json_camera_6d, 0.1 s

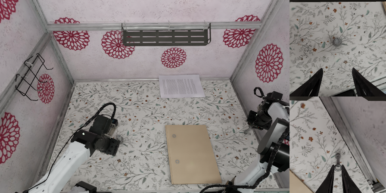R 571 155 906, 12 47 88, 85 40 -33, 18. L -162 229 805, 14 33 93, 93 27 -24, 70. Camera 882, -1 -64 -77
{"right": {"position": [0.571, 0.155, 0.906], "rotation": [0.507, -0.788, 0.349, 0.853, 0.401, -0.333], "gripper": 0.018}, "left": {"position": [-0.162, 0.229, 0.805], "rotation": [0.331, -0.903, 0.273, 0.933, 0.271, -0.235], "gripper": 0.070}}

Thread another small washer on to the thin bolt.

{"right": {"position": [0.570, 0.159, 0.910], "rotation": [0.508, -0.783, 0.359, 0.853, 0.402, -0.331], "gripper": 0.012}, "left": {"position": [-0.162, 0.229, 0.805], "rotation": [0.331, -0.904, 0.271, 0.933, 0.271, -0.235], "gripper": 0.070}}
